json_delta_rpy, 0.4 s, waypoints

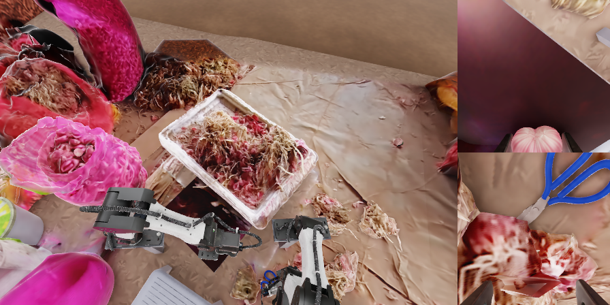R -184 -287 132, -12 -23 -97, 96 24 -17, 70. L -44 31 321, 1 1 -100, -99 13 0, 41. Camera -174 -36 1244, 50 -1 -86, -4 -100 -1

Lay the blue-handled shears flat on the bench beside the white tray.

{"right": {"position": {"x": -6.8, "y": 10.0, "z": -19.4}, "rotation": {"roll": 3.5, "pitch": -3.6, "yaw": -24.5}, "grip": 0.64}, "left": {"position": {"x": 0.6, "y": 0.2, "z": -0.2}, "rotation": {"roll": 0.4, "pitch": -0.3, "yaw": -0.1}, "grip": 0.30}}
